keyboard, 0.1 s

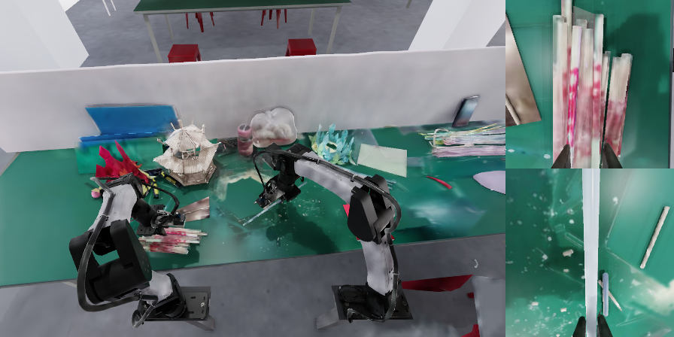R 102 735 452, -4 100 6, -59 -7 80, 6. L -310 739 328, 22 97 -1, -4 0 -100, 21. Camera 825, -1 78 63, 100 1 0

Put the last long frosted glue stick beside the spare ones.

R> d14 w5 e2 x5 L> d3 w2
